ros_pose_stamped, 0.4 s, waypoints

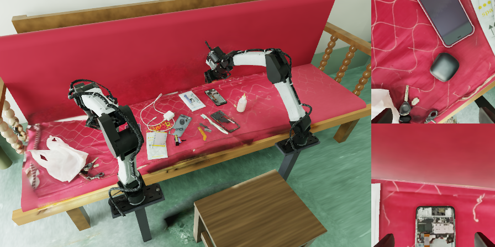R 531 -194 99, 56 4 -82, 8 -100 1, 76. L 263 435 174, 23 -18 -96, -66 -75 -1, 83. Camera -549 413 925, 67 -27 -69, -38 -93 0
right_pose: {position: {x: 0.5313, y: -0.1936, z: 0.0986}, orientation: {x: -0.954, y: -0.037, z: -0.296, w: 0.008}}
right_gripper: {position: 0.0765}
left_pose: {position: {x: 0.2627, y: 0.4349, z: 0.1743}, orientation: {x: 0.926, y: -0.347, z: 0.141, w: 0.046}}
left_gripper: {position: 0.0829}

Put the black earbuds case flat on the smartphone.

right_pose: {position: {x: 0.5208, y: -0.1973, z: 0.1210}, orientation: {x: -0.955, y: -0.037, z: -0.294, w: 0.007}}
right_gripper: {position: 0.0773}
left_pose: {position: {x: 0.2585, y: 0.4219, z: 0.1133}, orientation: {x: 0.857, y: -0.502, z: 0.100, w: 0.061}}
left_gripper: {position: 0.0818}
